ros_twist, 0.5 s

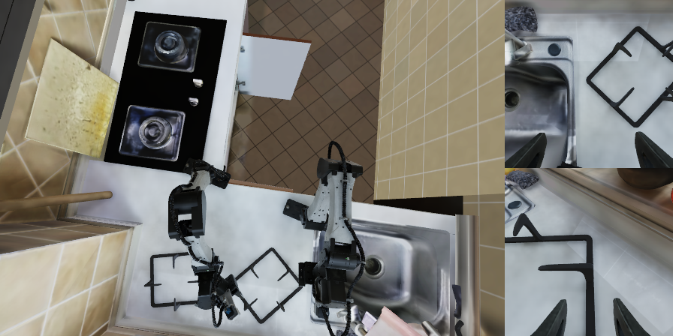R 401 83 77, 38 75 -54, 88 -47 -4, 44. L 201 285 214, 47 14 -87, 27 -96 0, 83. Camera 53 3 1070, -14 -6 -99, -38 92 0

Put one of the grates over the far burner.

right_twist: {linear: {x: 0.000, y: 0.000, z: -0.003}, angular: {x: -0.01, y: 0.00, z: 0.00}}
right_gripper: {position: 0.043}
left_twist: {linear: {x: 0.000, y: 0.000, z: 0.000}, angular: {x: 0.00, y: 0.00, z: 0.00}}
left_gripper: {position: 0.084}
